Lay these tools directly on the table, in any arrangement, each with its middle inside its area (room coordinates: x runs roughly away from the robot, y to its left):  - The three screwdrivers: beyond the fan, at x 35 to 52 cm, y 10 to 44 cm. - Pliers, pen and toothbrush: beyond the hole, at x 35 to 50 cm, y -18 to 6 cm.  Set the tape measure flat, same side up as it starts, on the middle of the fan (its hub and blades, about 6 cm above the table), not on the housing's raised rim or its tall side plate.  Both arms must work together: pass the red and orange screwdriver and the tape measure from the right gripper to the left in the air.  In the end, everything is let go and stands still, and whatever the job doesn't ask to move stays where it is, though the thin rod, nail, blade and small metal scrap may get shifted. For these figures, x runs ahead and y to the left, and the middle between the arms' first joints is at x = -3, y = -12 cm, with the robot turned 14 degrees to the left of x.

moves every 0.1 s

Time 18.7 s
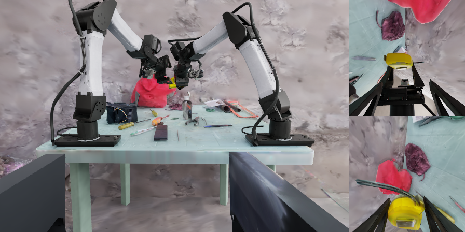C512 R509515536490556582511583445062 L497505524554541574494414551091

R517477497506510503490
R514477496506507502490
R512477496506505501490
R512478496505505501490
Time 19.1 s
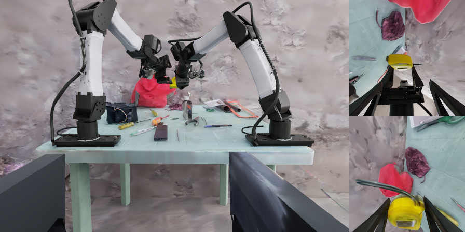C512 R511515536493555583507584446062 L497505524554541574494414551091

R509479497505504501490
R505484498504502501490
R502494498
R500503499
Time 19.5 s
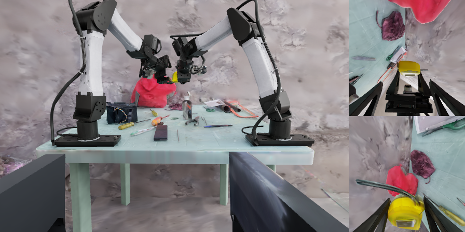C512 R513508536495550587504587450062 L497505524554541574494414551091

R499506499
R498504500
R498503500
R498503500
R498503500
R499503500
R499503501
R499503501
R499503501
R499503501
R499503500
R499502500
R500502500
R500502501
R500502500
R500502500 L503500504
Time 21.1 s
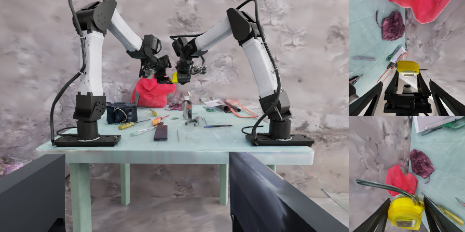C512 R513509535494550586504586450062 L497504524554540574494414551091

R500502501 L507501509
R500502501 L511504514
R500502501 L514507517
R500502500 L515510518
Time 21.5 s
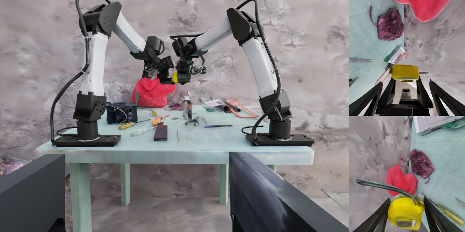C512 R513509535494550586504586450062 L501506530554540574495414551091

L515510518
L512509515
L510507513
L505504508
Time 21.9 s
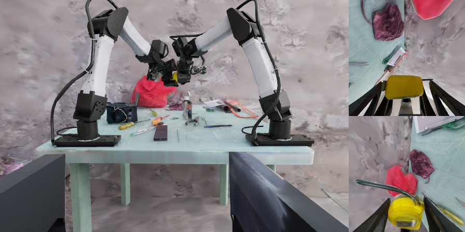C512 R513509535494550586504586450062 L505509535555541573495414551091

L502501504
hold
hold
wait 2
L501500500500500500460
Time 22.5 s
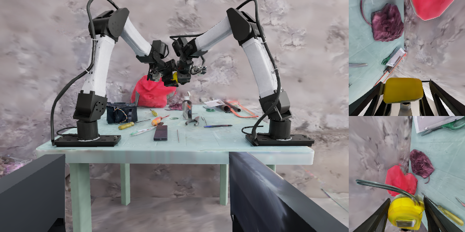C512 R513509535494550586504586450062 L505509535554541574495414551091

L501500500500500500460
L501501500500500500468
L501501500500500500479
L501501500500500500479
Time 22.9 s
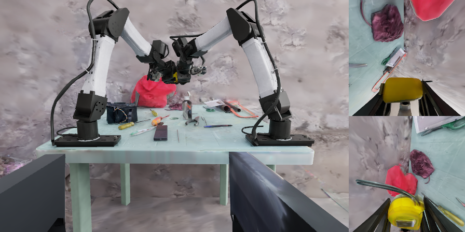C512 R513509535494550586504587450062 L505509536554541574494414551060

L501501499500500500479
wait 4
R499501500499500500531
R499501500499500500531
R499500500500500500522
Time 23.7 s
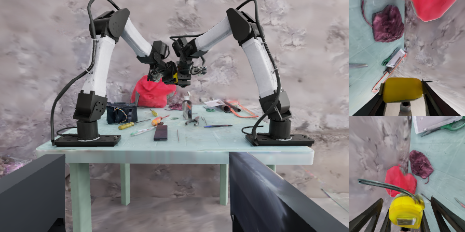C512 R513509535495551586505586449091 L505510536553541574494414552060

R499498501 L499498499
L499497499
L499497499
R499495493 L499497499
R499490486 L499497499
R495486474499499499500 L499497499
R492482462498498498500 L499497499
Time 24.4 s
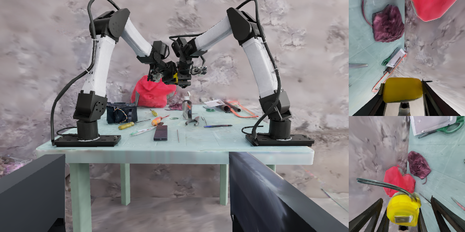C512 R513510532497553585506585447092 L505510536553541574494415552060

R468484458495494495500 L480494500494501498490
R447491459493491491500 L461491500487501496490
R436499463489486485500 L440487500481502493490
R440511467485485480500 L427475503480502489490
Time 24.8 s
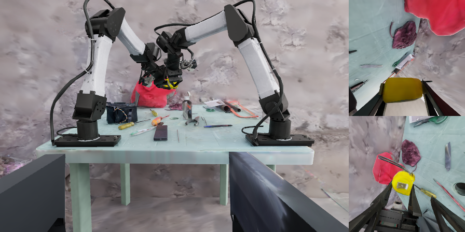C512 R497509516496565576527574438092 L491517534552557563495429570060

R460513465484483475500 L425472505482502488490
R475504465485480475500 L425475505483502488490
R482499462487475478500 L426480503486503490490
R481500461488471481500 L427483503488503491490
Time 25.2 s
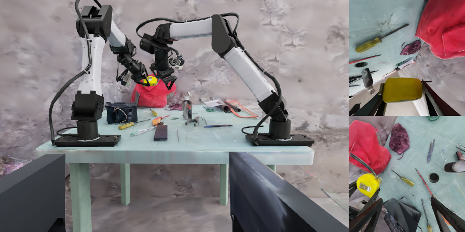C512 R488513502501579561560548436092 L464513532556567549485450585060

R486525458483468479500 L427491501486503493490
R490547457479467476500 L426500496483503494490
R492562459478468474500 L432503481481502495490
R494569461478469474500 L437501468480501497490
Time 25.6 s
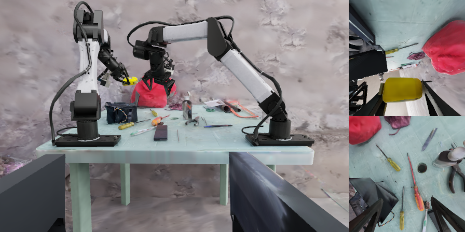C512 R484522489502588547584524452092 L442514527559574533481473595060

R498564472483477479500 L460511450481501498490
R503555483489484486500 L478523440485501499490
R507534493494491491500 L498538431486501499490
R508516498497496495500 L507539428488500500490
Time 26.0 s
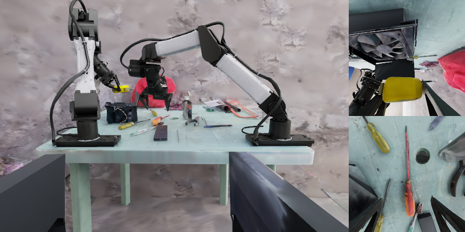C512 R483541482509593535595502469092 L435524505562578513482497598060

R507505501499498497500 L507535445493499501490
R507504501 L506535456494499501490
R507503501 L503530473495499500490
R507502502 L500524481494498499490
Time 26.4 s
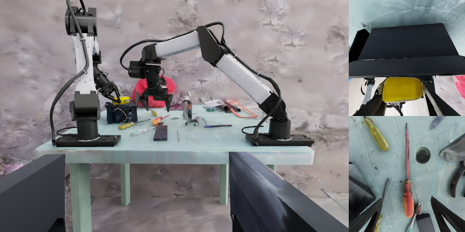C512 R483542481510594534596500471092 L438536493561579510483501598060

R505501502 L499519489496498499490
R504498503 L499519491496498499490
R502497503 L498511495497498499490
R502497502 L498504500498498500490
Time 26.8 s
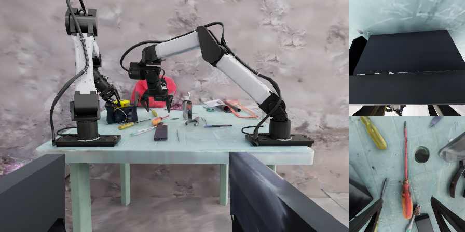C512 R484543481511594533596499471092 L438539493560579511483499598060

R501496502 L498502500497498500490
R501496502 L498502499497498499490
R500496502 L498502498497499499490
R500496501 L498502498497499499490
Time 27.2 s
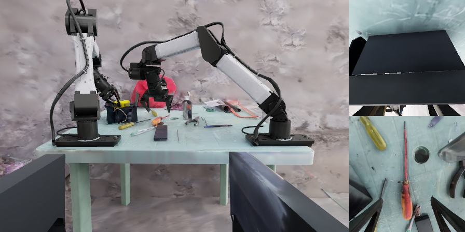C512 R484543481512593534596499471092 L438539493560579512483499598060

R500496501 L498502499497498499490
R500496501 L498502499497498499490
R500496501 L498502499497498499490
R499496500
R499497500
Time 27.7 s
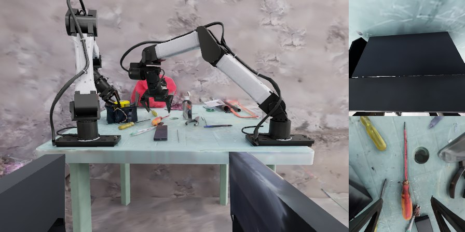C512 R484543481512593534596499471092 L438540493560579511483500598060

R499497500
R499497500 L499498501
R499497500
R499497500
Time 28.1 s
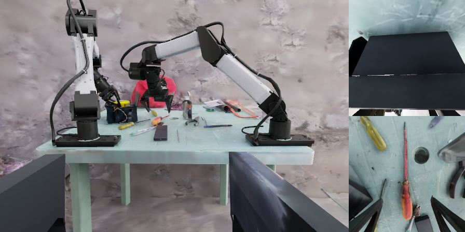C512 R484543481512593534596499471092 L438539493560579510482501598060

R499497500
R499497500
hold
hold
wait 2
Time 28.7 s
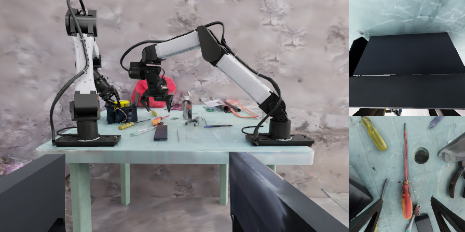C512 R484543481511593534596499471092 L438539493560579511482501598060

R500504504501499501460 L500500500500500500523
R502508507501499501460 L500500500500501500523
R506517507500499500480 L500500500500501500517
R511527507499499497500 L499503499
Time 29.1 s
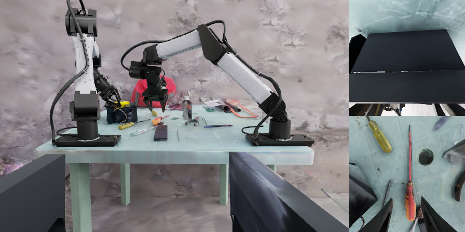C512 R483544483507593536596504472052 L438539493561578511482501598081

R512530505498499496500 L498493503502500502500
R511528503497500495500 L497482507504500502500
R508525499497499496500 L497477507505500502500
R505527498498499496500 L498477504504501502500
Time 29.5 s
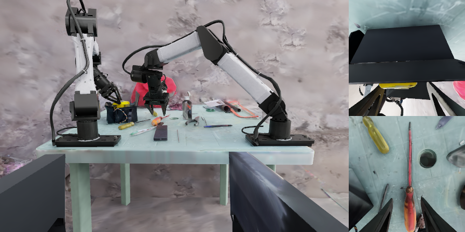C512 R483548484507593537596504473052 L437535495561578511481500598081

R507526497497499495500 L500470497505502502500
R507523497497500495500 L501461494508504503500
R507522497497500496500 L506457479516513503500
R507522497497500496500 L512457465522522504500
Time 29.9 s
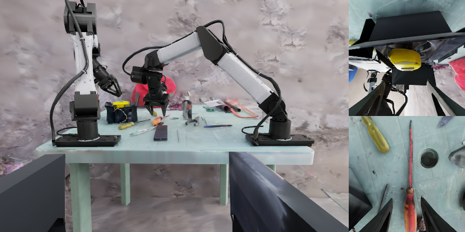C512 R483548484506593537596504473052 L439525491561578512486495599081

R508522496497500495500 L515456475528527504500
R507520496497500495500 L518457489530530505500
R506518497497500496500 L518471512524528503500
R505517498498500496500 L518480527520525502500
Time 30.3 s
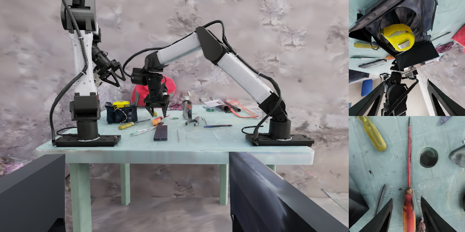C512 R484550484508593536596502473052 L442512490561577517511470595081

R505515498498500497500 L513493521512517501500
R503510499 L509502508505510501500
R501504500 L506500500503506501500
L505498499503505501500
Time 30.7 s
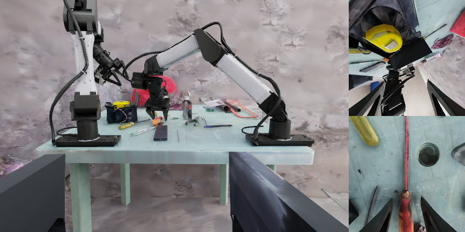C512 R485554483510593535596499473052 L444511494563576516519465592081

L505498499503504501500
L505499499502504501500
L504499499502503501500
L502499500
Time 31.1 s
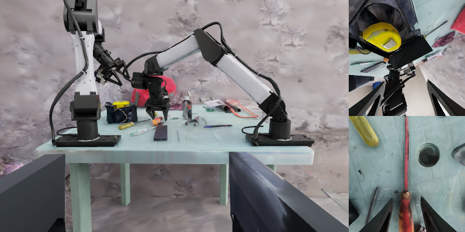C512 R485554484510593535596500473052 L445511494563576515522464591081

hold
hold
hold
R499499500500500500460 L500499499500500500478
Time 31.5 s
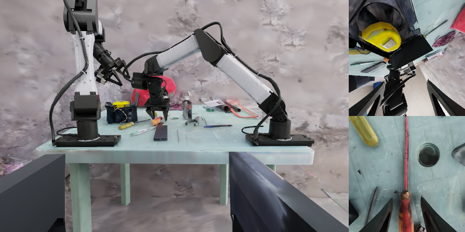C512 R485554484510593535596499473041 L445511494563576515522464591076

R499499500500500500460 L500499499500500500479
R499499500500500500471 L500499500500500500490
R499499500500500500477
R499499500500500500477
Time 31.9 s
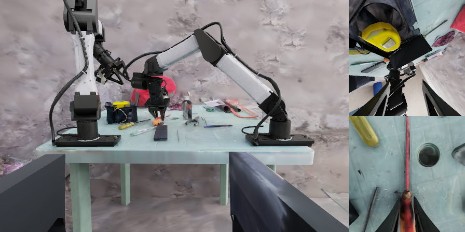C512 R485554484510593535596500473024 L445511494563576515522464590061

R499499500500500500477
R495484503501500503490
R491469506503500505490
R493462509503499508490 L505495499507507503500
R497460513504497510490 L511489499514513506500
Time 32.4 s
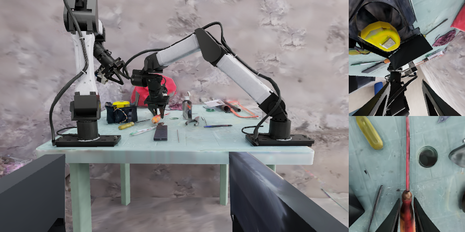C512 R485551484509593535597500474024 L446511494563577514526462589061

R501447524505494518490 L519485498523522507500
R502429535508491527490 L523482497529527507500
R503417542509488533490 L526483498533531506500
R504416543509485535490 L528486497533532505500
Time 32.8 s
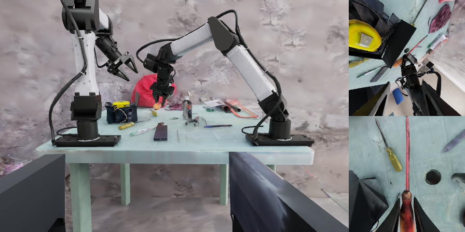C512 R485535499481589542593530480024 L455504494562576519551442564061

R502429539506482534490 L529487496531531505500
R500442533503480533490 L529487495530529505500
R496451523501481530490 L532492497528526504500
R494452515500482528490 L534497498527524503500
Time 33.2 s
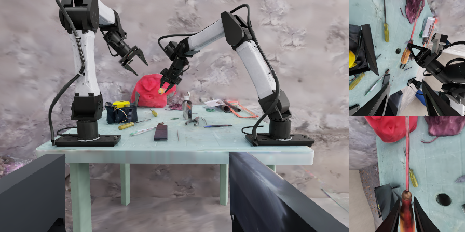C512 R487523515452577542582556489024 L465498496565572525566430527061

R491458501501485520490 L536512504518517502500
R489464492501488514490 L535524509511510501500
R489468490503492509490 L521525506503504502500
R490469492504494508490 L507524501496500502500
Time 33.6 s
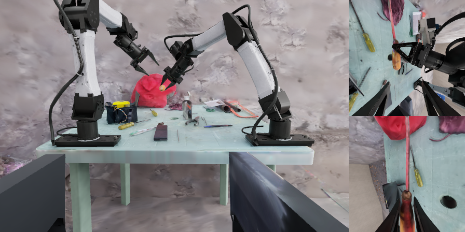C512 R487520517440572535575566494024 L478498499569566529569428499061

R492469494505496507490 L498520500495498502500
R493470494504496506490 L498518500495498502500
R496473494504497504490 L498517500495498502500
R498478496503498503490 L498516501495498501500
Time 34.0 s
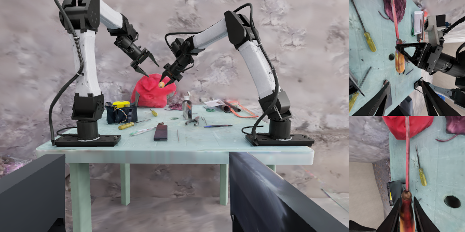C512 R486516516436569535573569497024 L478499499569567528570428500061

R498486498502499502490 L498514500496498501500
R498495499 L499509500
L499503500
hold
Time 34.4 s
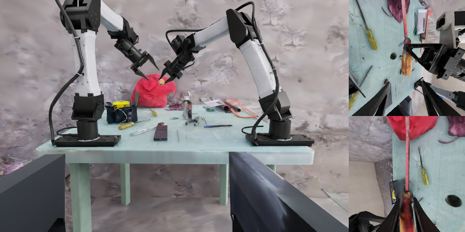C512 R486512516435567535571570499024 L478503498568569527570429504061

hold
L504504502
L508508504
L513515504
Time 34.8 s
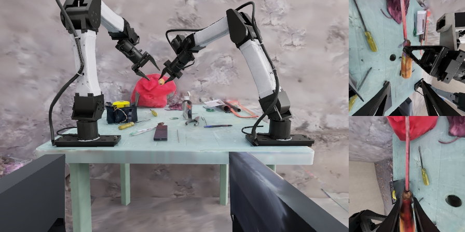C512 R485512516434567535571570499024 L479503500568568528570429503061

R499502500 L516519504
R499502500 L518521505
R500503501 L518521505
R500503501 L516519504
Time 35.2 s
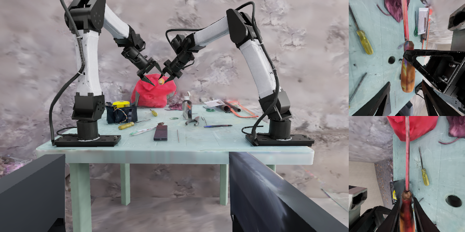C512 R486511516435567536571570499024 L485511502568568527570429503060

R500503500 L515515504
R498503499 L511507502
R496503497 L507502501
R495502496 L505498500
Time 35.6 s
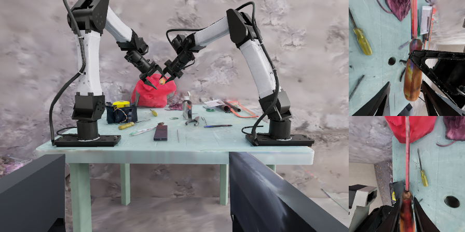C512 R486511517436567537572570498024 L487514503567569527571430505060

R496502496 L505498500
R496503496 L505498500
R496503496 L505498500
R496503496 L505498500
R496503496 L505498500
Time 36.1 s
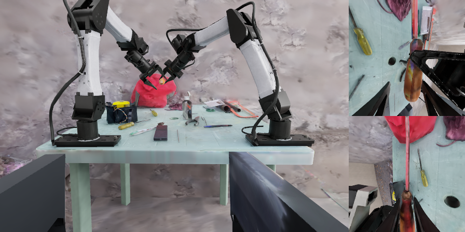C512 R486511517436567537572570498024 L487514503567570527571430505060

R496503496 L505497500
R496503496 L499485501503501498500
R496503496 L494472503506501497500
R496503496 L487474498503501498500
R498503498 L482475495502501498500
R501503501 L483469496505501498500
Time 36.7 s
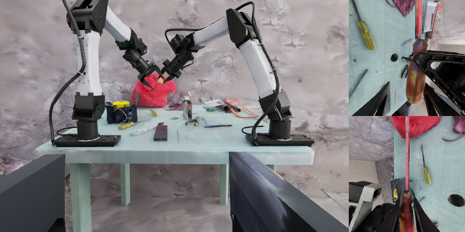C512 R483511514433566533570571500024 L484515500566572523572431509060

R506504506 L485464498507502497500
R509504509501504498490 L490466500508502497500
R509504509501504498490 L493470503508502497500
R508504508501504498490 L495475502507502497500
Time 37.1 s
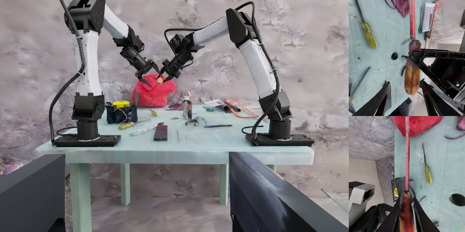C512 R483511513432566533570571501024 L482512499566571523572431508060

R507504506501503498490 L495477502506501497500
R506504505 L495477503506501497500
R505503504 L495478503506500498500
R504503503 L497480503506501498500
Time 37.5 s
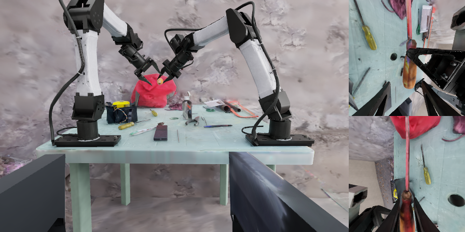C512 R484511514434566534571571500024 L481509500567570525571430506060

R502503502 L498487501504501499500
R501503500 L499495500
R500503500
R500503499
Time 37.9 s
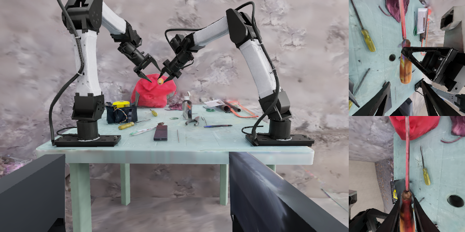C512 R484511515434566535571571500024 L481506500568568527570429502060

R500503499
R500502499
R500502499
R500502499
R500502499
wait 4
L504508502499500500500
L508515503498500500500
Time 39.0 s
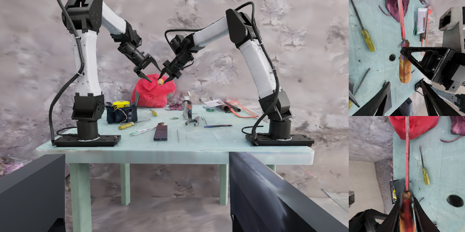C512 R484512515434567535571570499024 L481505500568568527570429502060

L513519504
L516524503497500501500
R498500498 L517529502496500501500
R497500496 L514531501495499501500
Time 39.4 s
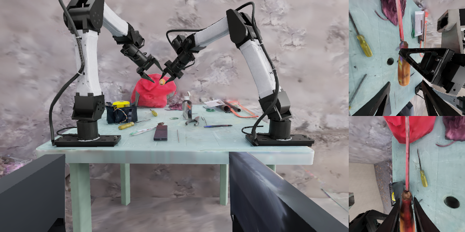C512 R487512517436567537572570498024 L484506503569566530570428499060

R495499494 L510528500494499502500
R494499494 L507523498494499502500
R494499493499497501490 L506519498495499502500
R494499493 L505517497496500501500
